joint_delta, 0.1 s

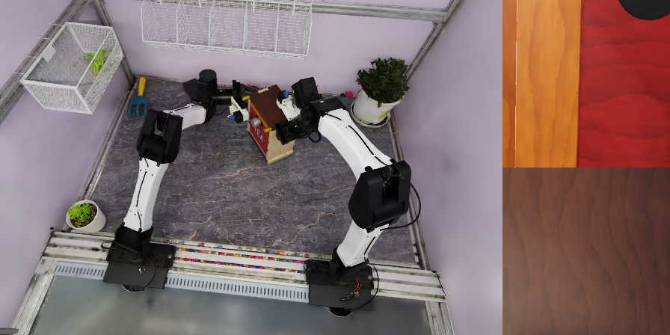R joints 24 102 91 -53 -5 -9, 395 -115 177, 38 25 -89, 55 -84 -1, 67. L joints -15 145 108 34 65 91, 556 0 165, 18 -98 -2, -4 1 -100, 13. Camera -160 -30 888, 50 3 -87, 10 -100 2

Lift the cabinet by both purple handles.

R498490555464498499489 L501472521468501501487
